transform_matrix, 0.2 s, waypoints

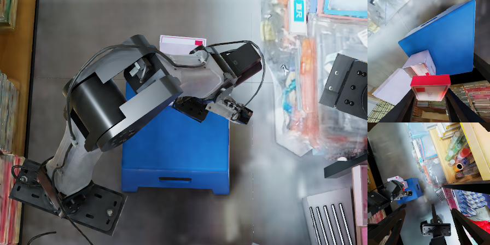R 277 -175 783, 46 0 -89, -1 -100 0, 92. L 286 81 420, 12 19 -97, -99 10 -10, 54. Camera -9 0 1459, 22 7 -97, 34 -94 1
right matrix: 0.890 -0.006 0.455 0.277 -0.006 -1.000 -0.002 -0.175 0.455 -0.001 -0.890 0.783; gripper: 0.092
left matrix: -0.081 -0.989 0.121 0.286 -0.976 0.103 0.193 0.081 -0.204 -0.102 -0.974 0.420; gripper: 0.054

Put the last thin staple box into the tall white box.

right matrix: 0.890 -0.006 0.456 0.277 -0.006 -1.000 -0.002 -0.175 0.456 -0.001 -0.890 0.783
left matrix: 0.245 -0.969 -0.033 0.318 -0.943 -0.246 0.225 0.103 -0.227 -0.024 -0.974 0.422; gripper: 0.041
